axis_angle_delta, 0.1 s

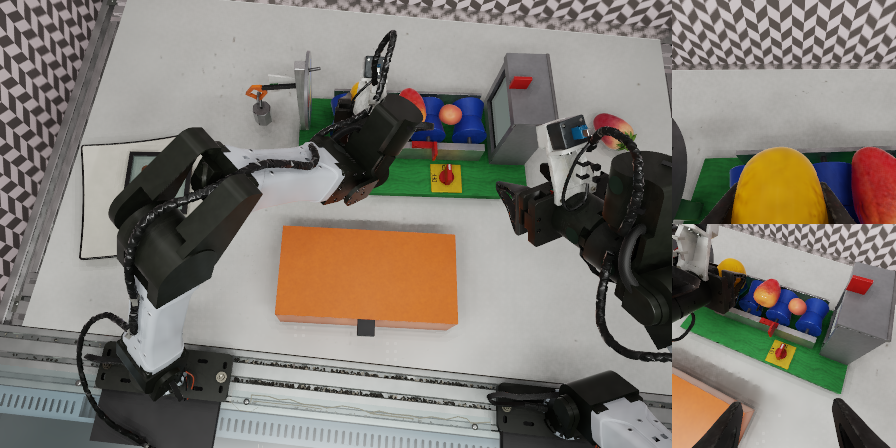R 281 -178 221, 70 37 -61, 46 -89 0, 62. L 455 40 109, 90 7 -44, 5 -100 -5, 47. Camera -11 50 799, 33 2 -94, 10 -99 1

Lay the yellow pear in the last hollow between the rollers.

right position: 0.0 0.0 0.0; gripper: 6.2
left position: 1.0 -0.4 1.6; rotation: -0.51 -0.81 0.28 4.5; gripper: 0.2
